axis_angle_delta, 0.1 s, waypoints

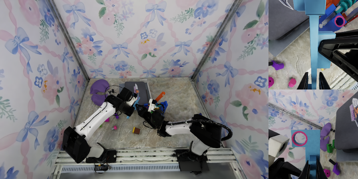R 285 57 207, 78 62 -2, 25 -35 -90, 12. L 251 103 190, 23 -36 -90, -60 -78 15, 19. Camera -116 85 900, 62 -1 -78, -1 -100 0

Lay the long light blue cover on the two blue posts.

right position: 0.0 -0.1 0.0; rotation: -0.43 -0.75 -0.50 0.2; gripper: 0.0
left position: 0.0 0.0 0.2; rotation: -0.39 -0.57 -0.72 0.4; gripper: 2.1
